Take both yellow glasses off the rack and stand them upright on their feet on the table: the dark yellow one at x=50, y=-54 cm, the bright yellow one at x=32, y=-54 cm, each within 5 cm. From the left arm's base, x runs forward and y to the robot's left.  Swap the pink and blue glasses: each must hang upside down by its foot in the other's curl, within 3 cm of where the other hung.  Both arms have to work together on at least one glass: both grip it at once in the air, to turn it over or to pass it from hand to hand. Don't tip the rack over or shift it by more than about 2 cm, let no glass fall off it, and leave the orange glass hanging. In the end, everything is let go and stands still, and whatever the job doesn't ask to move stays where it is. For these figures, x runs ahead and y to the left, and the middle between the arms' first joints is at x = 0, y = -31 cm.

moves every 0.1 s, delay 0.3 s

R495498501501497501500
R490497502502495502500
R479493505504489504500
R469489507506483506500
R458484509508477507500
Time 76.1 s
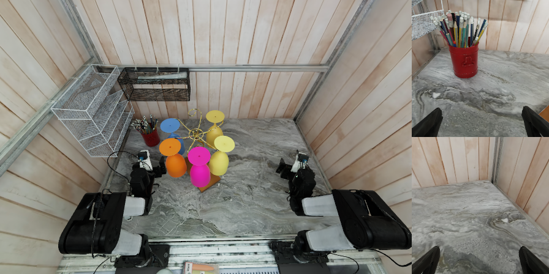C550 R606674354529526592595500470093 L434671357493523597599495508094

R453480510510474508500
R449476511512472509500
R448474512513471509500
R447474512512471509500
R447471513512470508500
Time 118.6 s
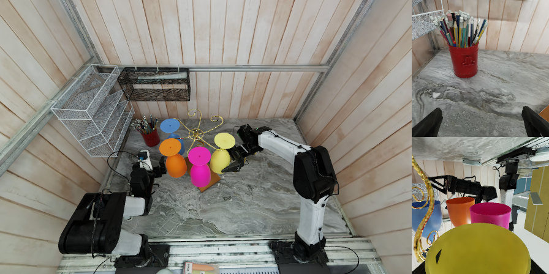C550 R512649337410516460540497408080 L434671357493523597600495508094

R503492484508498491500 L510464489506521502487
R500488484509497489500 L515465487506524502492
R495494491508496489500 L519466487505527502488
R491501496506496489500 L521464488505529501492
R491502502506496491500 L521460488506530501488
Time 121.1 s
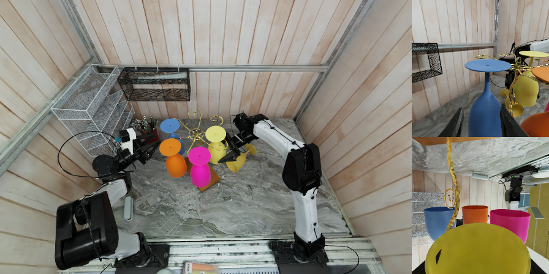C550 R509649348413532462540501408080 L452624352579483559560500420042

R501497499 L501499503
R501497499 L501500503
R501497499 L500501504
R501497499 L500501504
R501497499 L500501504
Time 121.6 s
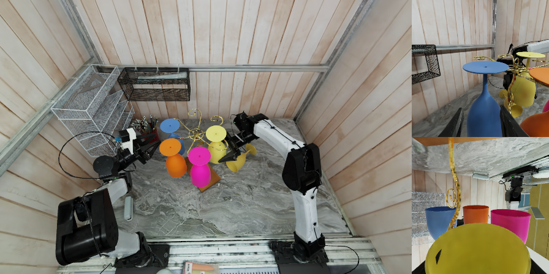C550 R509649348413532462540501408080 L452623352579482558559501419042

R501497499 L500501504497500499500
R501497499 L500501504497500499500
R501497499 L500502504497500499500
R501497499 L500502503497500499500
R501497499 L501501503
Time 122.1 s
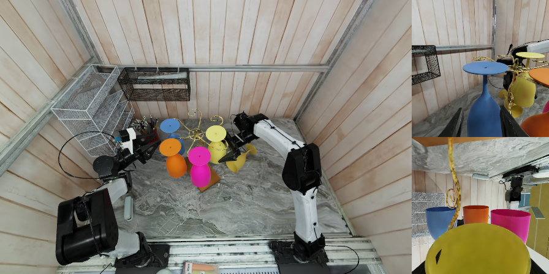C550 R509649348413532462540500408080 L452623352580482558559501419042

R501497499 L501501503
R501497499 L500501503
R501497499 L500500502
R501498499 L500500502
R501498499 L500500502
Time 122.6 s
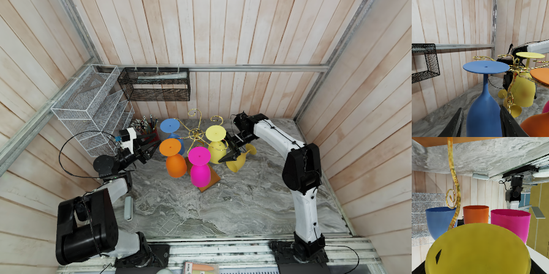C550 R509649348413532462540500408080 L453623352580483558559500419042

R501497499 L500500502
R501496499 L500500502
R501496499 L500499502
R501496500
R501496499 L500498501
R501496500
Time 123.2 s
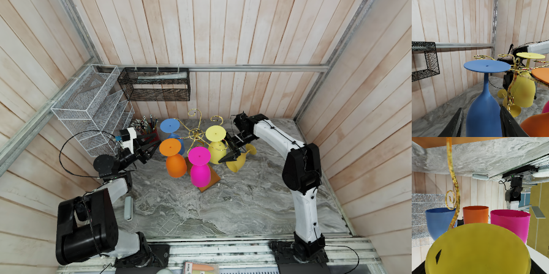C550 R509649348413532462540499408080 L453624353580483558559498419042

R501496500 L500498500
R501496500 L500498500
R509490504507502500500 L504497506502499501500
R517483509511504500500 L508497512503498501500
R526482513511507502500 L518495516503500501500
R531482515510508504500 L523496518503502501500
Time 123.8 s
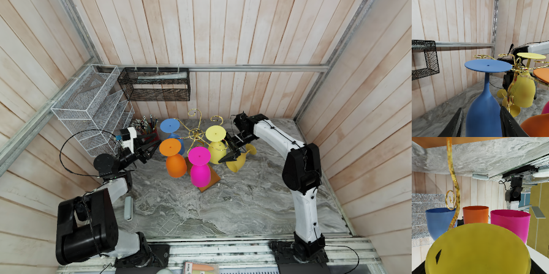C550 R509649348413532462540499408080 L453624353580484558558497419042

R537489511510509506500 L521499518502502500500
R540494508511509507500 L516503518500501500500
R533494505510508507500 L509504516499500499500
R527491505516505508500 L509502514500500499500
R522490503521503509500 L510502514500501499500
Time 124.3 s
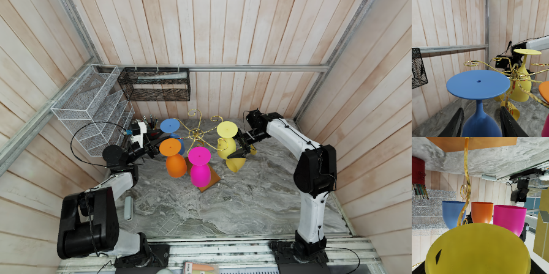C550 R523646352409534476528506404080 L463622357584483551552502415042

R518493501524501509500 L507503509
R514494501527500508500 L503504504499501499500
R511493504529499508500 L499503502
R509494504530498507500 L499503503
R508494504530497506500 L499503502499499500495
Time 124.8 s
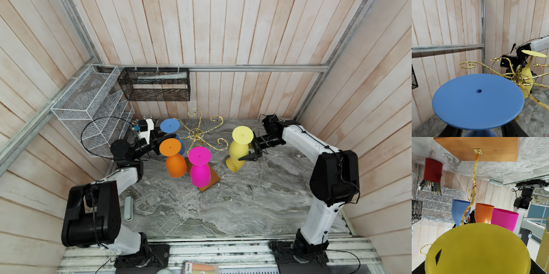C550 R534648352406533488520523405080 L467622360586483548548502413042

R508495504530497505500 L499502502500499500495
R507495503530497504500 L498502502499499499490
R507496503530497503500 L499502502500499499490
R507495504532497503500 L499502502500499500490
R508494506534497502500 L499502502500499500490
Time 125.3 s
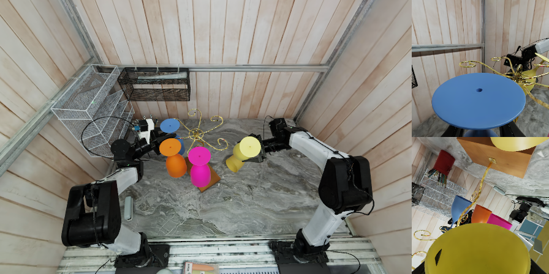C550 R538650351405532497520549415080 L467622360586484548548501413035

R508494506535497501500 L498502502500499499490
R508493506536497501500 L499501502500499500490
R507494506537498500500 L499501502500499500490
R508495507537498499500 L499501502500499500492
R508494508538498499500 L499501502500499500494
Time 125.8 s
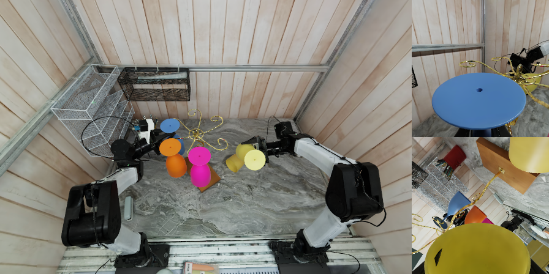C550 R541650351405531504521573434080 L467623360586484548548501413016

R509494510538498498500 L499501502500499499494
R509495510538499497500 L499497502500499499495
R508494509538499496500 L499494502500499499505
R508494509538499496500 L499494502
R509494510539500495500 L499494501
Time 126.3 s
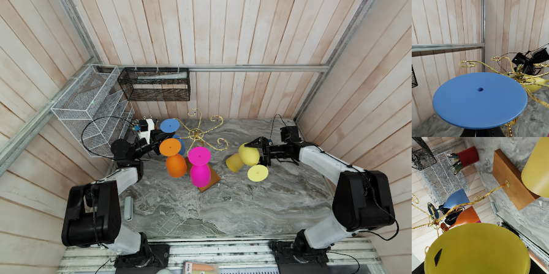C550 R544651350405528513522590463080 L467623360586484548548501413011

R510495511539500495500 L499494501
R510495511538501494500 L499494500
R510493512539501494500 L499494500
R510493511539501493500 L499494500
R510492511539501493500 L499494500
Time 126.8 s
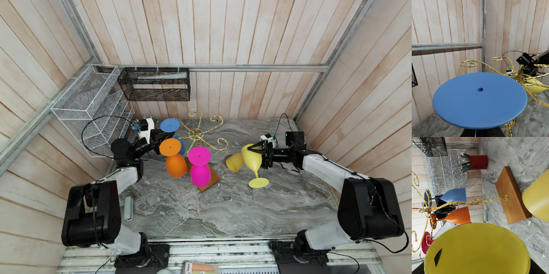C550 R547652350406525522525597496080 L467623360586484548548500413011

R510492511539501492500 L499494500
R510492511539502492500 L499494500
R510492511539502492500 L499495500
R510492510539503491500 L499495500
R510491511539503491500 L499496499
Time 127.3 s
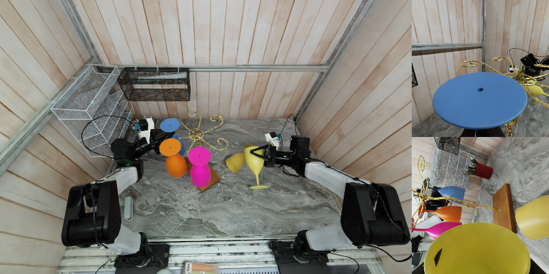C550 R551653350407522530531591529080 L467622360586484548548500413011

R510491511539503490500 L499496499
R511491511539503490500 L499496499
R511491511539503490500 L499496499
R511492510539504490500 L499496499
R510493510538504490500 L499496499
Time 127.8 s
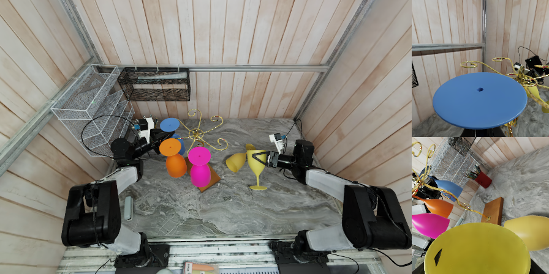C550 R554655351409517538538573558080 L467622361586484548549500413011

R510495510538504490500 L500496499
R509498511537505489500 L500497499
R509501511536505489500 L500498499
R507502510532505490500
R506501511529504492500
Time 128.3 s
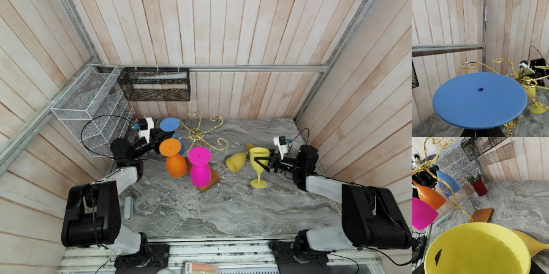C550 R557655351411511544544544578080 L467621360586483548549500413011

R505502510525504493500
R504501510522504494500
R504501508520504494500
R504501508519504495500
R504500508515504496500
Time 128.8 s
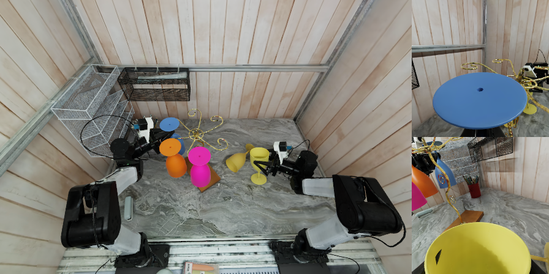C550 R557659352412506547547519586080 L467621360586483549549500413011

R504499508511504497500
R504496507509504498500
R504497507507504498500
R504498507506504499500
R504499507505504499500
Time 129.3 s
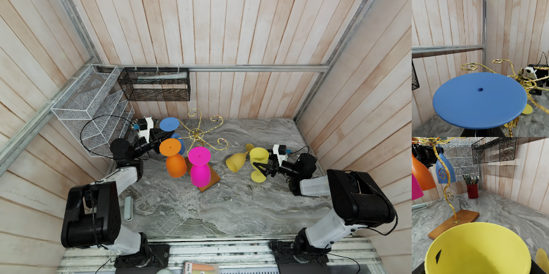C550 R557659352412503547547508588080 L467621360586483548549501413011

R504499507505504499500
R504500507504504499500
R504500507504504499500
R504501507504504499500
R504500507504504499500
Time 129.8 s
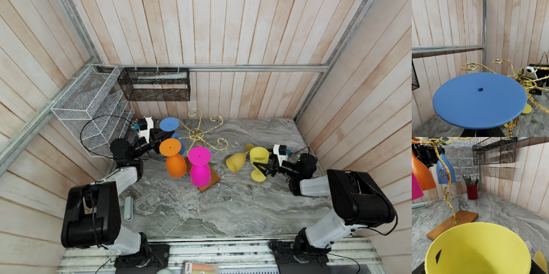C550 R557659352412503547547506588080 L467621360586483548549501413011

R504500507504504499500
R504500507504504499500
R504501507504504499500
R504500507504504499500
R503501506503503499500
R503500505503503499500
R503500505503503499500
R503500505503503499500
R503500505502503499500
R503500505502503499500
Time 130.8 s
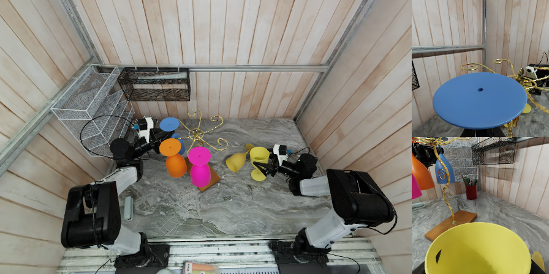C550 R558659352412502548548505587080 L467621360586483548549501413011

R502500505502502500500
R502500505502502500500
R502500505502502500500
R502500505502502500500
R502505505502502499500 L497501505
R502509505502502499500 L495501510501501499500
